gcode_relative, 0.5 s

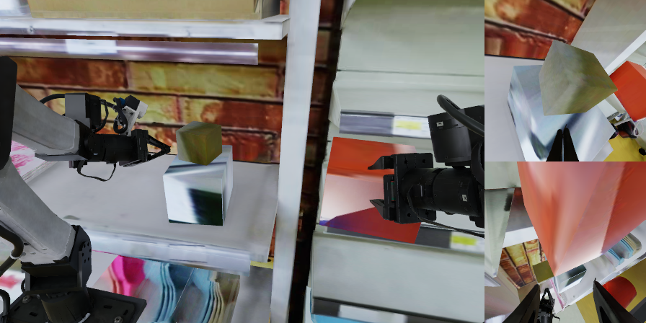R 228 -166 137, 78 42 -47, -44 -16 -88, 51. L 322 280 115, 77 -57 -30, -40 -79 46, 0. Camera -269 -45 413, 87 21 -45, 23 -97 0

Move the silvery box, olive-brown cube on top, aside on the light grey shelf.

T1 G91 G1 X-2.7 Y69.8 Z-11.8 A0.2 B-6.3 C-0.6 S50.3
T2 G91 G1 X9.0 Y33.1 Z-17.3 A0.2 B2.7 C1.3 S0.0
